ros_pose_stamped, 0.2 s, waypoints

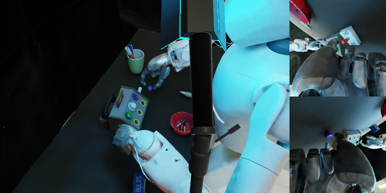R 470 -156 36, 7 49 -87, -99 14 0, 40, tips -45 -76 199, -40 -123 198, -20 -80 96, 0 -81 91, 19 -87 80. L 432 158 75, 7 -50 -87, 99 13 0, 38, tips -44 77 199, -42 125 199, -19 77 100, 2 78 95, 21 84 84. Camera 150 739 984, 25 -63 -73, -93 -36 0
right_pose: {position: {x: 0.4699, y: -0.1561, z: 0.0364}, orientation: {x: -0.636, y: 0.728, z: 0.167, w: 0.194}}
right_gripper: {position: 0.0396}
right_thumb: {thumb_x: -0.0447, thumb_y: -0.0760, thumb_z: 0.1993}
right_index: {index_x: -0.0400, index_y: -0.1227, index_z: 0.1978}
right_middle: {middle_x: -0.0196, middle_y: -0.0803, middle_z: 0.0963}
right_ring: {ring_x: 0.0003, ring_y: -0.0807, ring_z: 0.0910}
right_little: {little_x: 0.0186, little_y: -0.0869, little_z: 0.0802}
left_pose: {position: {x: 0.4323, y: 0.1577, z: 0.0748}, orientation: {x: 0.637, y: 0.726, z: -0.170, w: 0.195}}
left_gripper: {position: 0.0382}
left_thumb: {thumb_x: -0.0443, thumb_y: 0.0768, thumb_z: 0.1987}
left_index: {index_x: -0.0422, index_y: 0.1246, index_z: 0.1990}
left_middle: {middle_x: -0.0194, middle_y: 0.0769, middle_z: 0.0998}
left_ring: {ring_x: 0.0024, ring_y: 0.0779, ring_z: 0.0948}
left_little: {little_x: 0.0205, little_y: 0.0837, little_z: 0.0840}

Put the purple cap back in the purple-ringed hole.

right_pose: {position: {x: 0.4696, y: -0.1554, z: 0.0218}, orientation: {x: -0.637, y: 0.727, z: 0.168, w: 0.194}}
right_gripper: {position: 0.0390}
right_thumb: {thumb_x: -0.0444, thumb_y: -0.0768, thumb_z: 0.1990}
right_index: {index_x: -0.0397, index_y: -0.1221, index_z: 0.1977}
left_pose: {position: {x: 0.4325, y: 0.1578, z: 0.0748}, orientation: {x: 0.637, y: 0.726, z: -0.170, w: 0.195}}
left_gripper: {position: 0.0411}
left_thumb: {thumb_x: -0.0440, thumb_y: 0.0775, thumb_z: 0.1986}
left_index: {index_x: -0.0420, index_y: 0.1238, index_z: 0.1988}
left_ring: {ring_x: 0.0024, ring_y: 0.0780, ring_z: 0.0947}
